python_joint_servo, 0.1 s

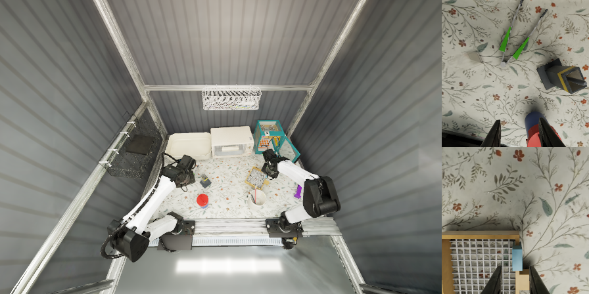R joints 12 88 55 -42 15 43, 308 -279 77, 28 -19 -94, -54 -84 1, 29. L joints -24 63 59 -68 -12 -41, 216 249 173, 33 8 -94, 31 -95 3, 36. Camera -115 49 882, 63 0 -77, -1 -100 -1
right.servo_j([0.213, 1.531, 0.951, -0.737, 0.254, 0.758])
right.gripper.move(0.029)
left.servo_j([-0.412, 1.105, 1.025, -1.194, -0.211, -0.711])
left.gripper.move(0.036)

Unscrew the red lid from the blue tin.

right.servo_j([0.215, 1.512, 0.965, -0.767, 0.254, 0.761])
right.gripper.move(0.030)
left.servo_j([-0.668, 1.116, 1.007, -1.310, -0.313, -1.122])
left.gripper.move(0.035)
